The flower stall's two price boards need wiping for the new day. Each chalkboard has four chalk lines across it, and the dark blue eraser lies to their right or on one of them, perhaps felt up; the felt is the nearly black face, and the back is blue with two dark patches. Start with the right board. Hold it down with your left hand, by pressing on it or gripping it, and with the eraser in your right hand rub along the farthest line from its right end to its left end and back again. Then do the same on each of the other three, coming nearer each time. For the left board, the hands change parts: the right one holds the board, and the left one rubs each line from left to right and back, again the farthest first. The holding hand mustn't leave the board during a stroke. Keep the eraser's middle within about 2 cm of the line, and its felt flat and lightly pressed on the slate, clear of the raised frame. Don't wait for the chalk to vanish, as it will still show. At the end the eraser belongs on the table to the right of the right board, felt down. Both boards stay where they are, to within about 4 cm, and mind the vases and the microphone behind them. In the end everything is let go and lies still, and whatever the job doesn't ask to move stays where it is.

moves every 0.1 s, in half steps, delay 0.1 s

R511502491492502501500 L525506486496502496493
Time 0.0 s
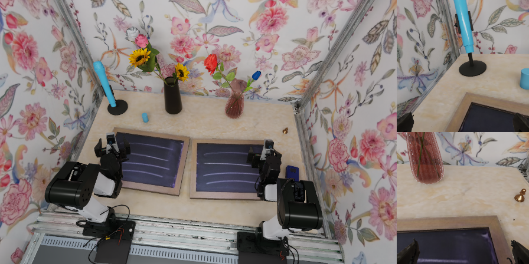C555 R574717378510531595600496491094 L405708384469507595594519529094

R521504482484502503500 L552512469489506493493
R519502484486502503500 L550512470489506491500
R523502484484502503500 L547514464487502489492
R521510482478500504500 L547530460481500490492
R519508484480500504500 L541532462481500492495
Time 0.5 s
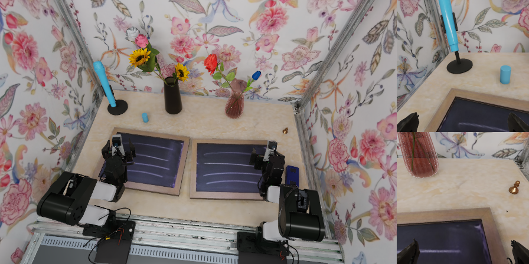C555 R579718375512539591599497488094 L417708379478511597597515521080

R519504482480500504500 L539534459479498492492
R518510480478500504500 L540538456475496492492
R517508483480500504500 L535532461479496494500
R518506480480500504500 L539530463479496494492
R518506478478500506500 L541528462479496492492
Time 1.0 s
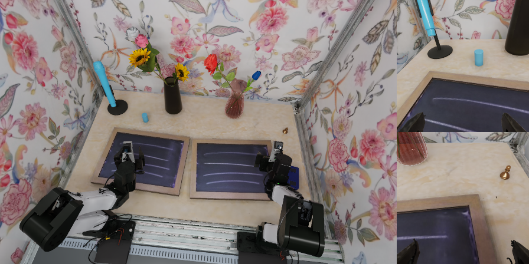C555 R583719371513549586599498486094 L428712372484521596598512514071

R517504483482500504500 L537518469485496493500
R516502481480500504500 L537514465485496491492
R518506478478498504500 L541518460483494491492
R516502481482498504500 L535512467487496493500
R516500481480498504500 L537512465487494491492
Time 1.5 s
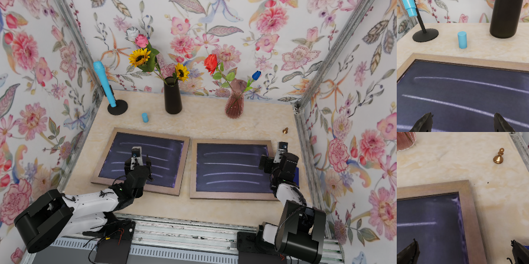C555 R588720368514559579599499483094 L440716365490532594599508508058

R516502477478498506500 L539516461485494493492
R514498481482500506500 L535512467488494495500
R518500478482500506500 L537514465487496493492
R516502475480498506500 L537518461485494493492
R516500481482498504500 L531514467490496497500
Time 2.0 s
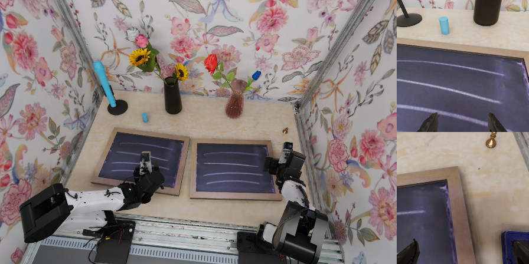C555 R593721363514570570598500481094 L452719358496542591600501504044

R516500481482498504495 L537512465490496495492
R516504477478498506495 L537512463488496495492
R514506479480500506500 L533508469490496497500
R516508477478500506500 L537508467490498495492
R516512473477500508500 L541512462488498495493
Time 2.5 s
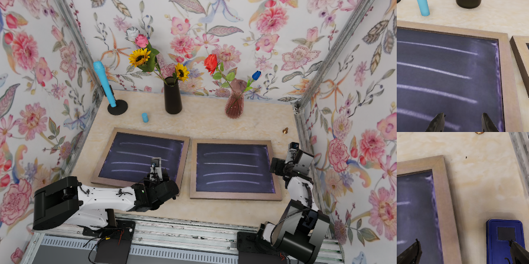C555 R597721361514576564598499479090 L463722351501549587600497501035

R516510477480500506500 L535510467490500497500
R516508475479500508500 L543512464488500495492
R516508473477498508500 L545514462485500493492
R514506477480500506500 L541512466488502495495
R516508475478500506500 L545512464488502495492
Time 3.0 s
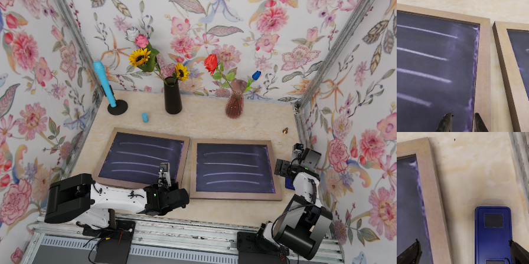C555 R603722356514584553597499476090 L475724344507555583599490498022

R516510471477500508500 L547514460486504495492
R516508475478500506500 L541514466488504497500
R518508472478500506500 L541514466488504497494
R514508473478500506500 L539512469488502497494
R518508472478500506500 L543512466488504497500
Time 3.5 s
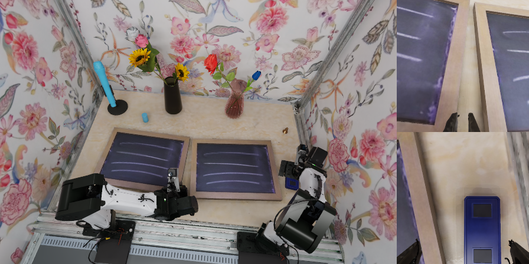C555 R606723353511589545597500476090 L484726338513560579599484496011

R512506479482500504500 L526508476492502501500
R508506479484500503500 L518508480492502501491
R504506480486500503500 L517508483494500503491
R508504481486500503500 L519508482494502503500
R509502483488500503500 L517506483494502503500
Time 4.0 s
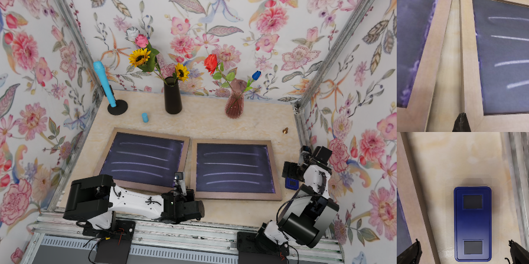C555 R608724351510592537597499475090 L492728333517564575598479495000

R507502487488500503500 L511506485
R505502488488500503500 L509504487
R505504488490500503500 L509506487496502504500
R505504486490500503500 L509504489
R505502486490500503500 L505504490
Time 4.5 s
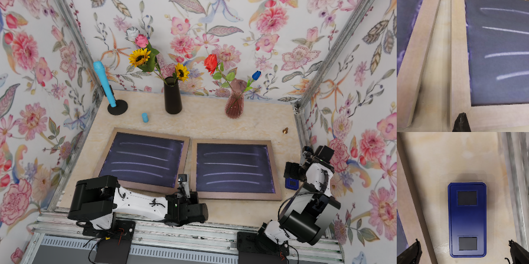C555 R610724349510594533597499474090 L495729331520566572597477494000

R503502490492500503500 L503502492
R501500494494500503500 L497502494499500506500
R499500494494500503500 L494502499501500506500
R499502494 L494502499501500506500
R499502494 L492502499501500508500
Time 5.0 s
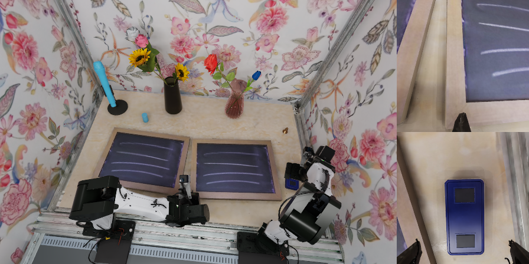C555 R610725349510594532596499474090 L497729330521567572597476494000

R499502494 L492502499501500508500
R500500496 L494502499501500506500
L496500500
hold
hold
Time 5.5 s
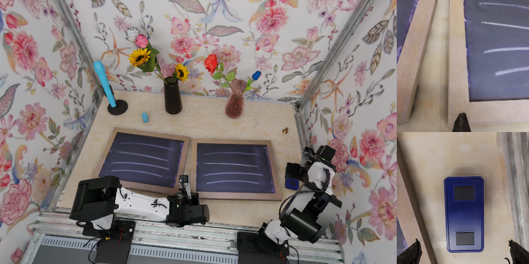C555 R610725348509595530596499474090 L496729330519567572598479494000

hold
hold
R501516506500498500500
R501532512
R503544516502496500500
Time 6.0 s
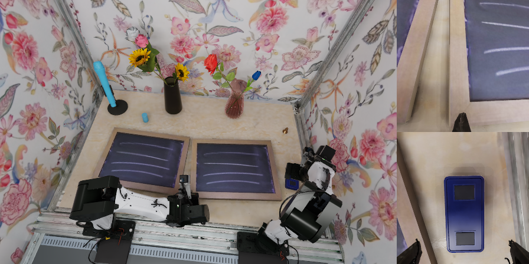C555 R611726348508595529597499474089 L496729330519567572598479494000

R504546518
R501538512
R499532514504496500500
R499528512
R495528510
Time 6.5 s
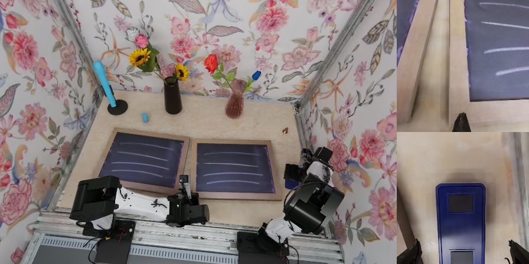C555 R612732350508595529597499474089 L496729330519567572598479494000

R493528509
R491524507
R491524509
R491524509
R489522507
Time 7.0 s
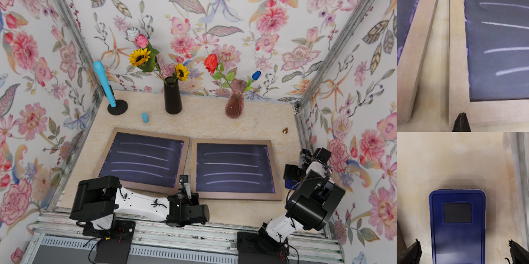C555 R613736352509595529597499475089 L496729330519567572598479494000

R486518505
R486514503
R486512503
R484512501
R484510501
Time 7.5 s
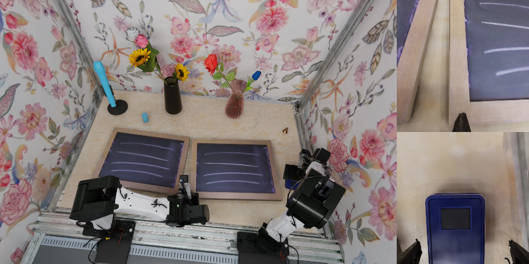C555 R614737352509595530597499475089 L496729330519567572598479494000

R484510499
R486508501
R492504501
R496500502
hold
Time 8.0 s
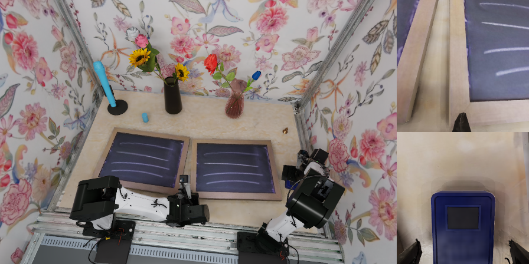C555 R612738352508595530597499476089 L496729330519567572598479494000

hold
hold
hold
R498500500500500500460
R500500500500500500460
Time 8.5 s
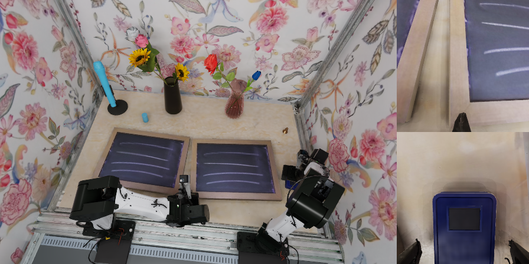C555 R612738352508595530597500476080 L496729330519567572598479494000

R500500500500500500460
R502500500500500500460
R500500500500500500460
R500500500500500500460
R502500500500500500460
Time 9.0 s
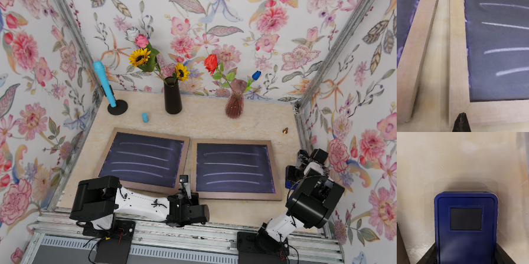C555 R612738352508595530597500476052 L496729330519567572598479494000

hold
R502476500 L506510505
R500452500 L511520513
R500428500 L513526515
R502408504 L513526515
R480418522502494496490 L511522511
R453442536500490498490 L507522507
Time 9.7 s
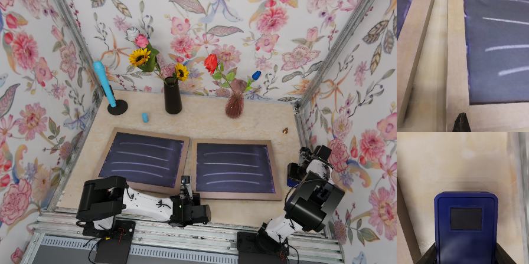C555 R612730353507595530597500477052 L497733331518567572598480494000

R430470544498488500490 L503522506
R430484546498490500490 L499524506
R457486536 L494522504
R462486543502496496490 L490522505
R458490548502496496490 L490522505
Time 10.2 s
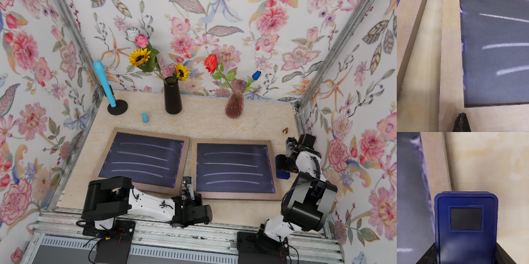C555 R597727361503595530599501487052 L499735331520566572597478494000

R464492545502496496490 L490520505
R460492550502494496490 L488522503499502506500
R459490556503494494490 L484520501497502508500
R466490551503496494490 L484520499497502508500
R464490549504496496490 L482522500495502508500
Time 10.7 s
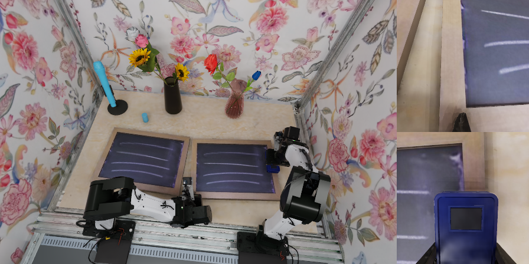C555 R586728369500596529600502495052 L499737331520566572597478494000

R474490544504498496490 L480524498493502511500
R474490544504498496490 L480526496493502511500
R475490540504498496490 L478528496493504513500
R488490529504500496490 L480528496493504511500
R498496524504500496490 L480528496493502511500
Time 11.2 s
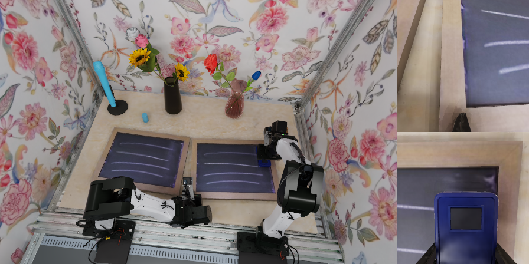C555 R578728375498596529600502499052 L499737331520566572597478494000

R504502520504502496490 L480528496493502511500
R502506522505500494490 L480528496493502511500
R500506522505500494490 L480528496493502511500
R500506520506500496490 L480528496493502511500
R499512516 L480528496493502511500
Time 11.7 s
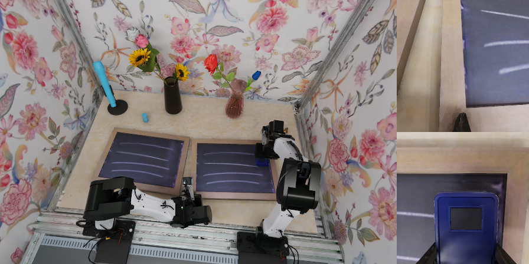C555 R576730377498595530600502500052 L499737331520566572597478493000

R501514514 L480526496493502511500
R501510510 L480526496491502511500
R503506508 L479526494491502511500
R504502506 L481526494491504511500
R504502504 L480526496493502511500
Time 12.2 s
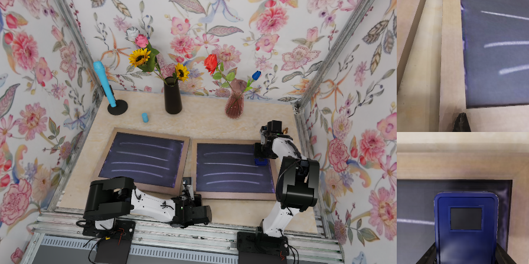C555 R576731378498595531600502500052 L499737331520566572597478493000

R504502504 L480524496493502511500
R506502503 L480524496493502511500
R504502502 L480526496491502511500
R504500502 L480526496491502511500
L479526494491502511500
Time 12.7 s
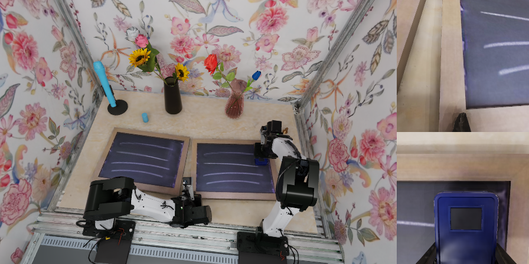C555 R576732379499595531600501500052 L499737331520566573597478493000

L479524494491502511500
L479524494491502511500
L479526494491502511500
L479526494491502511500
R498514496498498500490 L477528492489502513500
R497526490 L475530490489502515500
R483528487496500500490 L473534490487504515500
R471522488494502503490 L471536488487504517500
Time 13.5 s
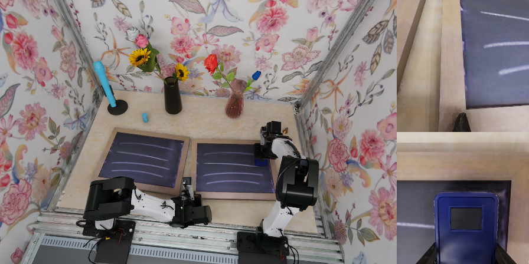C555 R576733378500595531600500499052 L499737331520566573597478493000

R453512496 L471536488487504517500
R443512493494504503490 L471536488487504517500
R439510491494504503490 L471536488487504517500
R437512489494504503490 L471536488487502517500
R441512489494504503490 L471536488487502517500
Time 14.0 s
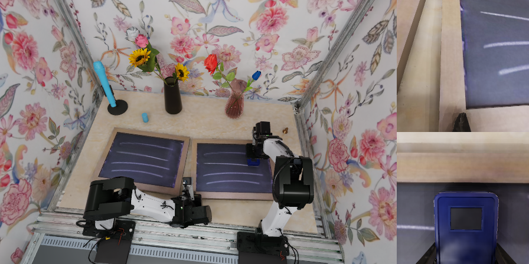C555 R566734379500595531600500500052 L499737331520566573597478493000

R441510489494504501490 L471536488487502517500
R441510489492504501490 L471536488487502517500
R441510489492504501490 L471536488487502517500
R441510491492504501490 L471536488487502517500
R443510489492504501490 L471536488487502517500
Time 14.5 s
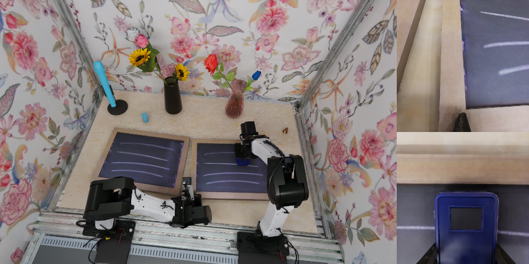C555 R554734380501595532600499500052 L499737331520566573597478493000

R441510489492504501490 L471536488487502517500
R441510487492504501490 L471536488487502517500
R441510487492504501490 L471536488487502517500
R441510487490504501490 L471536488487502517500
R443510487490504501490 L471536488487502517500
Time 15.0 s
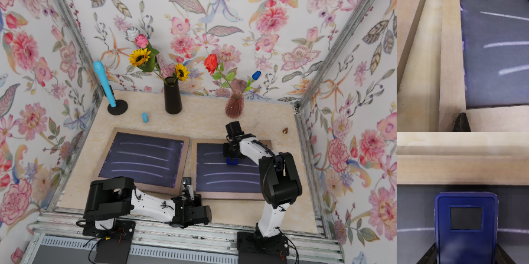C555 R540734380501595533600499500052 L499737331520566573597478493000

R443512487490504501490 L471536488487502517500
R442512485492504501490 L471536488487502517500
R440512483492502501490 L471536488487502517500
R440512481490502501490 L471536488487504517500
R440512481490502501490 L471536488487502517500
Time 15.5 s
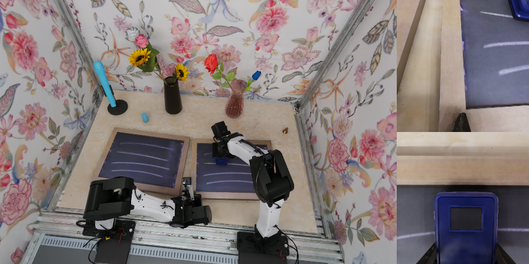C555 R528734380501594533600499500052 L499737331520566573597478493000

R440512483490504501490 L471536488487502517500
R442514481490504501490 L471536488487502517500
R440514481490502501490 L471536488487502515500
R442514479488502501490 L471536488487502517500
R446514479488500501490 L471536488487502517500
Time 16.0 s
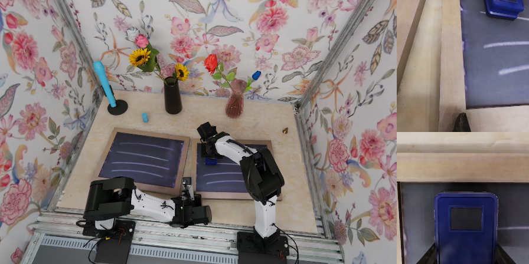C555 R516734380501594533600500500052 L499737331520566573597478493000

R452514480488500499490 L471536488487502517500
R488516481490498497490 L471536488487502517500
R521516482490498495490 L471536488487502517500
R553514485490498495490 L471536488487502517500
R573514486490498495490 L471536488487502515500
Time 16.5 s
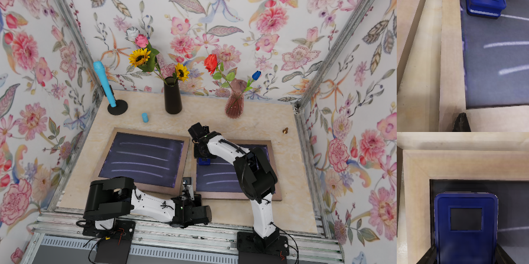C555 R509734379500594533600500501052 L499737331520566573597478493000

R589512486490498495490 L471536488487502517500
R597510488491498493490 L471536488487502517500
R595510484492498495490 L471536488487502517500
R589510480490496495490 L471536488487502517500
R587510481490496495490 L471536488487502515500
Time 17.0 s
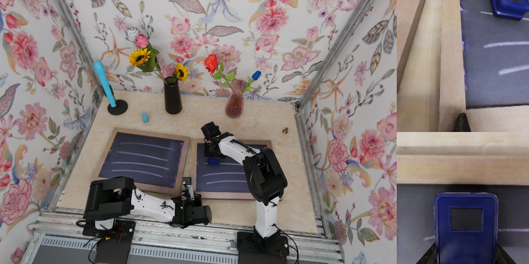C555 R521734380499594534600501500052 L499737331520566573597478493000

R587510481490496495490 L471536488487502517500
R586510479490496495490 L471536488487502517500
R586510477490496495490 L471536488487502517500
R584508477490496497490 L471536488487502517500
R584508475490496497490 L471536488487502517500
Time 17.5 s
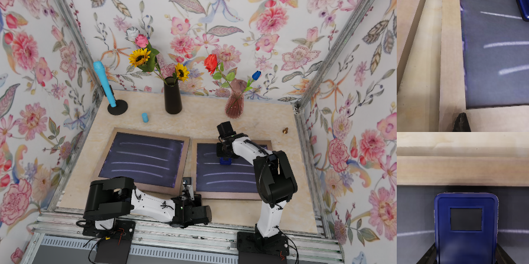C555 R536734380500594533600500500052 L499737331520566573597478493000

R582508475490496497490 L471536488487502517500
R582508475490496497490 L471536488487502517500
R580508475492494497490 L471536488487502517500
R580508473492494497490 L471536488487502517500
R578508475492494499490 L471536488487504517500
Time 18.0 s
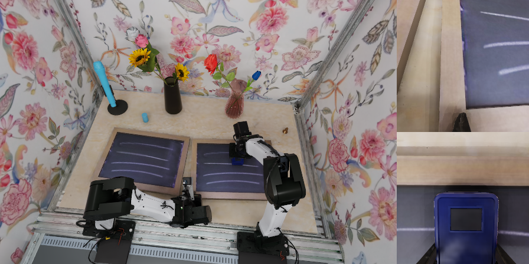C555 R550734380500594533600500500052 L499737331520566573597478493000

R578508477492496499490 L471536488487502517500
R579508479492496499490 L471536488487502517500
R577508479492496497490 L471536488487502515500
R577506479492494499490 L471536488487502517500
R573506480492494499490 L471536488487502517500
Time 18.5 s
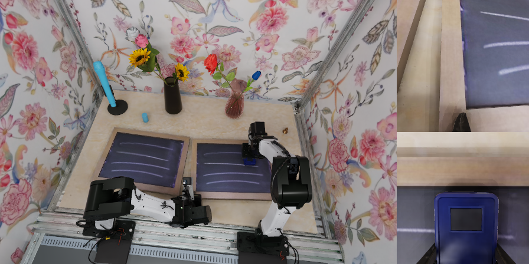C555 R564734380500594533600500499052 L499737331520566573597478493000

R571506480492496499490 L471536488487502517500
R563506481492498499490 L471536488487502515500
R535490483494498499490 L471536488487502515500
R511474485496496500490 L471536488487502517500
R497478468 L473534490487502515500
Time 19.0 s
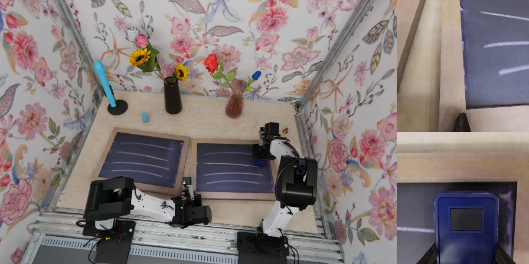C555 R575734379501595532600500498052 L499737331520566573597478493000

R498480454 L475530490489502515500
R498484448 L475530492489502513500
R498486456 L477528492489502513500
R499486468 L477526492489502513500
R500486476 L477526494491502513500
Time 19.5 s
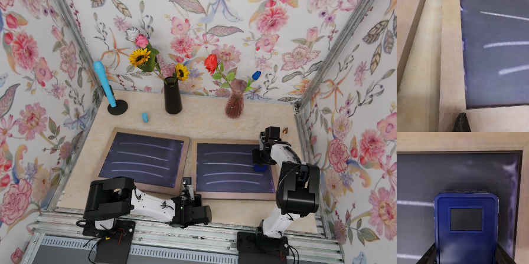C555 R574734371500596529600500499052 L499737331520566573597478493000

R498488478 L479526494491502513500
R498488480 L479524494491502511500
R498488480 L479524494491502511500
R498490478 L479522494491502511500
R499488484 L480522496491502511500
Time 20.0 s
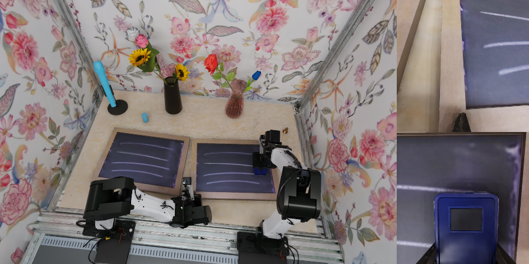C555 R574734367500596530600500499052 L499737331520566573597478493000

R499488490 L479522494491502511500
R499488494 L479522494491502511500
R500488496 L479522494491502511500
R500488496 L480522496491502511500
R500490496 L479522494491502511500
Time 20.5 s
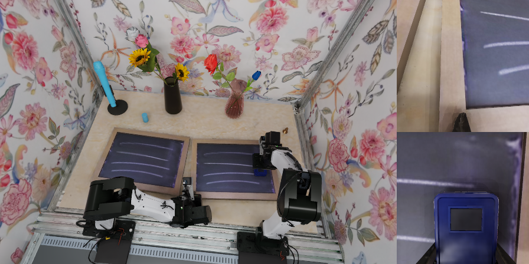C555 R574734366501595530600500499052 L499737331520566573597478493000

R500494496 L479522494491502511500
R502498496 L480522496491502511500
L479522494491502511500
L480522496491502511500
L479522494491502511500
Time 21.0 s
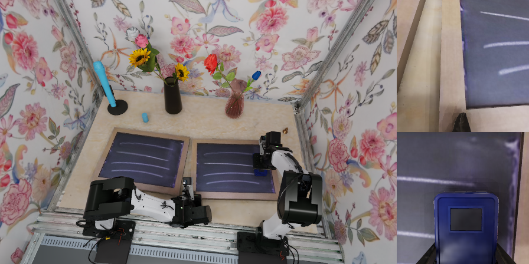C555 R574733366501595531600499500052 L499737331520566573597478493000

L479522494491502511500
L479522494491502511500
L480522496491502511500
R500512496 L477526492489502513500
R497522490496500500490 L475530490489502515500
R483524489496502502490 L473534490487502515500
R472518496496504502490 L471536488487502515500
R454516498496504502490 L471536488487502517500
